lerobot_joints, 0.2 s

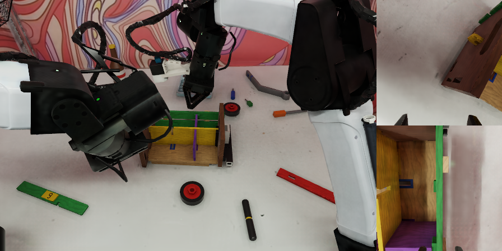R joints 32 126 118 -73 -13 -52, 376 -31 114, 2 26 -97, 100 -9 0, 21. L joints -61 79 56 -50 -33 -84, 214 108 122, 58 6 -81, 41 -89 22, 49. Camera -127 -34 495, 74 2 -68, 0 -100 -3
{"right_j1.pos": 31.7, "right_j2.pos": 125.9, "right_j3.pos": 118.1, "right_j4.pos": -72.7, "right_j5.pos": -12.6, "right_j6.pos": -52.5, "right_grip.pos": 22, "left_j1.pos": -61.0, "left_j2.pos": 78.7, "left_j3.pos": 55.6, "left_j4.pos": -50.5, "left_j5.pos": -33.2, "left_j6.pos": -84.4, "left_grip.pos": 51}

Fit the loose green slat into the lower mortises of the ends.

{"right_j1.pos": 33.1, "right_j2.pos": 120.7, "right_j3.pos": 113.7, "right_j4.pos": -71.3, "right_j5.pos": -14.8, "right_j6.pos": -48.0, "right_grip.pos": 23, "left_j1.pos": -51.1, "left_j2.pos": 72.1, "left_j3.pos": 53.2, "left_j4.pos": -57.0, "left_j5.pos": -21.6, "left_j6.pos": -85.2, "left_grip.pos": 53}
